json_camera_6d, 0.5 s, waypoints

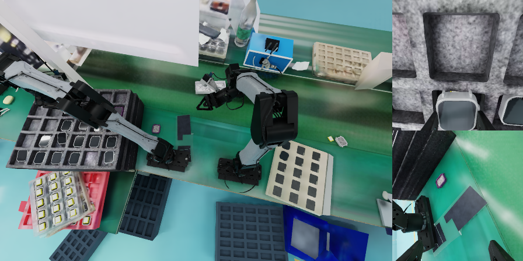R 29 -113 721, -79 30 53, 44 -32 84, 72. L -552 -99 671, -9 32 94, 100 3 9, 42. Camera 765, 0 -35 -94
{"right": {"position": [0.029, -0.113, 0.721], "rotation": [-0.428, -0.895, -0.124, 0.436, -0.325, 0.839], "gripper": 0.072}, "left": {"position": [-0.552, -0.099, 0.671], "rotation": [0.002, -0.948, 0.319, 0.996, 0.031, 0.086], "gripper": 0.042}}

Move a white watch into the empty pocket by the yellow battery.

{"right": {"position": [0.029, -0.113, 0.721], "rotation": [-0.428, -0.895, -0.123, 0.436, -0.324, 0.839], "gripper": 0.072}, "left": {"position": [-0.552, -0.096, 0.678], "rotation": [0.010, -0.948, 0.318, 0.997, 0.032, 0.064], "gripper": 0.057}}
